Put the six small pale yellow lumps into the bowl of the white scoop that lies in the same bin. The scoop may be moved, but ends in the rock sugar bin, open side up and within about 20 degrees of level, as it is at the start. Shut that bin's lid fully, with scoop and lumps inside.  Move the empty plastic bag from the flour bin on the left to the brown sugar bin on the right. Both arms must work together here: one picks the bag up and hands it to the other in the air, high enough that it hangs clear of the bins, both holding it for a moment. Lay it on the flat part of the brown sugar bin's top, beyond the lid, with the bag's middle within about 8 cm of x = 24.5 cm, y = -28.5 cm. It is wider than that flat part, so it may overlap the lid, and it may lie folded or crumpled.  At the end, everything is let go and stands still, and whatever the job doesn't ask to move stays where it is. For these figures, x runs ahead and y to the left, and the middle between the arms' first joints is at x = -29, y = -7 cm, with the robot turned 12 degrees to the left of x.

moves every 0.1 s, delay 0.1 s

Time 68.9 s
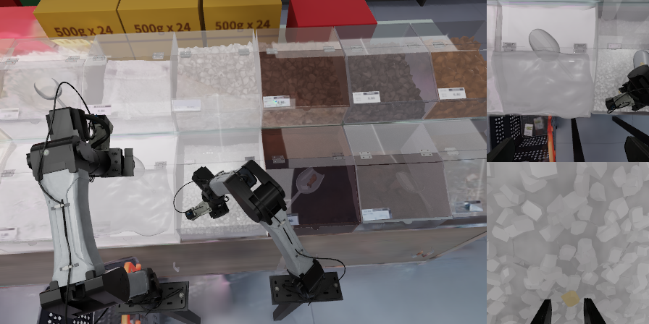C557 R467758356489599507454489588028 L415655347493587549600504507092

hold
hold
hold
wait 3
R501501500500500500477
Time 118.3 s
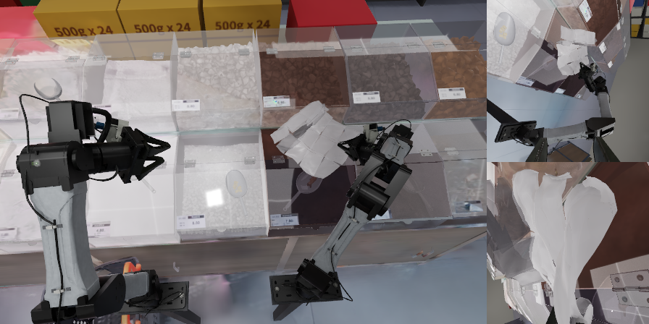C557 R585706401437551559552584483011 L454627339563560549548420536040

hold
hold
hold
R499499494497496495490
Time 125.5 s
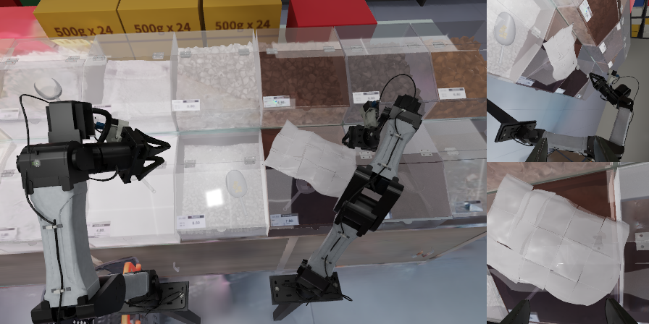C557 R586684386477586545597525502064 L454627339563560549548420536040

hold
hold
hold
hold
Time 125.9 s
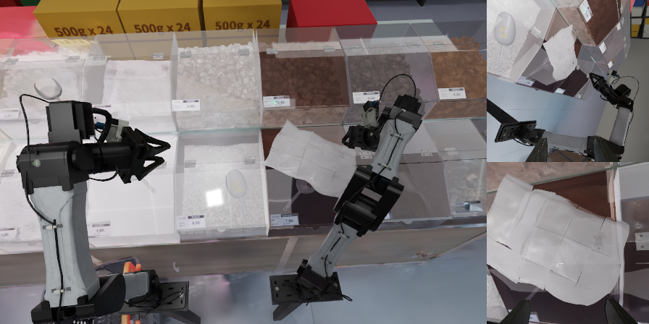C557 R586684386477586545597525502064 L454627339563560549548420536040

hold
hold
hold
hold
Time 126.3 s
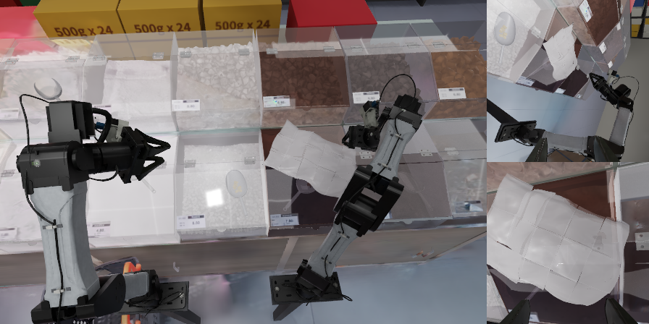C557 R586684386477586545597525502064 L454627339563560549548420536040

done
